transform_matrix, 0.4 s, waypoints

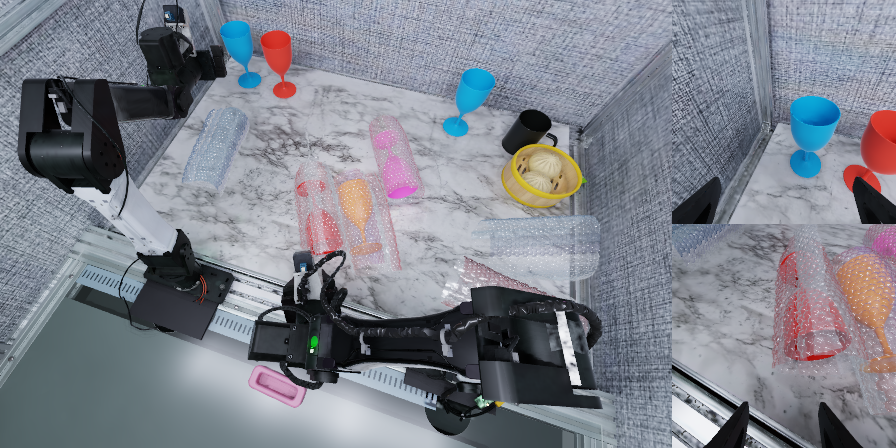R 64 26 91, 75 36 -56, 45 -89 2, 50. L 491 455 209, 93 29 -23, 30 -95 0, 93. Camera -91 -80 710, 41 13 -90, 30 -95 0
right matrix: 0.489 0.450 0.747 0.064 0.267 -0.893 0.363 0.026 0.830 0.022 -0.557 0.091; gripper: 0.050
left matrix: 0.221 0.297 0.929 0.491 0.071 -0.955 0.289 0.455 0.973 0.002 -0.232 0.209; gripper: 0.093

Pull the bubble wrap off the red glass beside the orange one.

right matrix: 0.492 0.448 0.747 0.092 0.264 -0.894 0.362 0.050 0.830 0.019 -0.557 0.047
left matrix: 0.223 0.298 0.928 0.490 0.071 -0.955 0.289 0.455 0.972 0.002 -0.234 0.209
